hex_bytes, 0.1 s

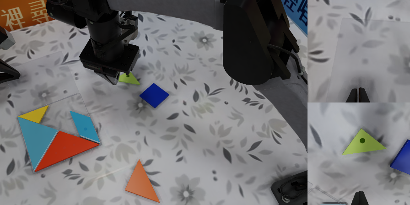R -81 548 414, 2 100 3, 94 -1 -33, 0. L -326 589 458, 64 68 35, 50 -3 -87, 5. Camera 608, 0 84 54, 100 -1 0

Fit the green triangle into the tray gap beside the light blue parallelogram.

8118028087F97F4782FFA800800800800800800F32
